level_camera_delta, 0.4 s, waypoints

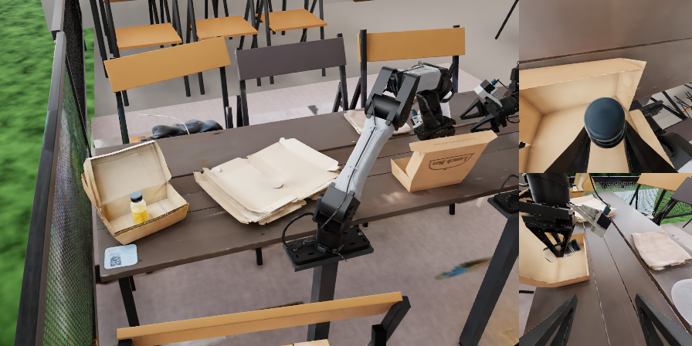R 661 707 1289, -88 47 -3, -4 0 100, 79. L 538 738 1170, 35 92 -16, 92 -31 26, 41. Camera 831, 0 57 82, 100 0 0

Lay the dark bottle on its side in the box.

R500500500500500500501 L498515495490503501489
